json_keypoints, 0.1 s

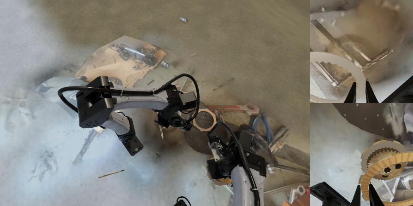R 201 -124 96, -4 -2 -100, 87 -49 -3, 12. L 180 164 69, -3 2 -100, -92 -39 2, 13. Camera 0 0 812, 24 32 -92, 79 -61 0
{"right": {"points": [206.5, -120.9, 215.8, 187.5, -116.0, 96.4, 215.0, -131.4, 95.5]}, "left": {"points": [183.0, 160.8, 188.4, 164.6, 157.2, 68.8, 194.9, 170.1, 68.3]}}

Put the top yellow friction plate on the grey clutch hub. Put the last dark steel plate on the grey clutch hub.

{"right": {"points": [203.7, -129.0, 204.2, 190.7, -123.6, 84.6, 208.0, -133.5, 83.9]}, "left": {"points": [181.0, 153.4, 196.5, 171.5, 149.5, 76.5, 189.8, 157.5, 76.5]}}
